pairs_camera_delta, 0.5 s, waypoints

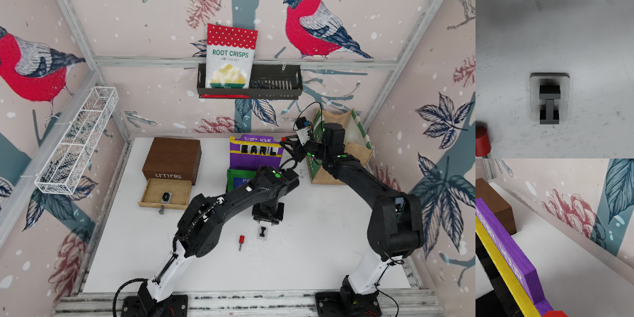R 177 -63 919, -73 -28 62, 65 -58 50, 29. L 101 224 880, 0 68 73, 98 15 -14, 40. Camera 919, 2 -63 -78

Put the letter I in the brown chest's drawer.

R: position x=+0 y=-1 z=-1 rotation rx=+0.7 ry=-0.2 rz=+0.1 grip=+1 | L: position x=-8 y=+17 z=+1 rotation rx=-4.2 ry=-3.1 rz=+1.9 grip=+1
